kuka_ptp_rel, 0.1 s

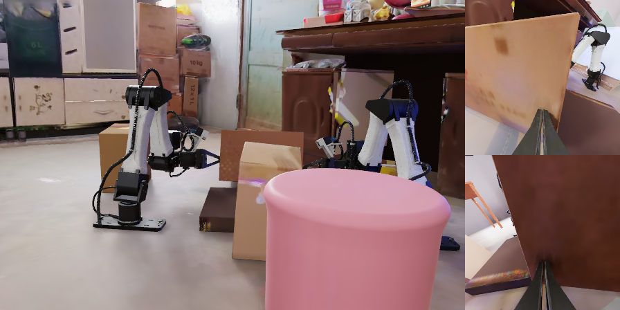R joints 18 118 46 66 -76 14, 318 -122 122, -8 100 -3, 94 6 -34, 4. L joints -10 108 32 74 64 -13, 332 186 136, 26 -96 -2, -93 -26 27, 2. Camera -1049 4 439, 98 10 -20, 10 -99 2

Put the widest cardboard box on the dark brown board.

R: PTP_REL {A1 0.15, A2 0.04, A3 -0.02, A4 0.30, A5 -0.32, A6 0.08}
R: GRIP(3.4)
L: PTP_REL {A1 -0.04, A2 -0.43, A3 -0.50, A4 0.07, A5 -0.02, A6 0.13}
L: GRIP(5.0)
